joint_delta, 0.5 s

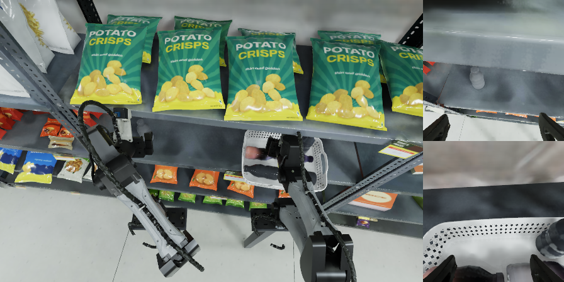R joints 2 43 18 -5 9 7, 284 -246 142, 86 -13 -50, -16 -99 -2, 79. L joints 41 40 66 -68 34 25, 191 271 322, 84 -2 -55, -1 -100 2, 93. Camera -182 32 928, 50 0 -86, 1 -100 0

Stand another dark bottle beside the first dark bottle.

R306459462492431445501
